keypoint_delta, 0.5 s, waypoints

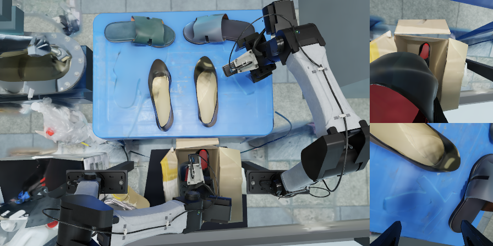R 169 741 225, -32 94 8, -41 -22 88, 79. L 41 840 -147, 15 96 23, 98 -18 11, 9. Camera 858, -1 100 5, 100 1 0

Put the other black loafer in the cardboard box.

R499511628439487494526495540 L508674480485499514503495514
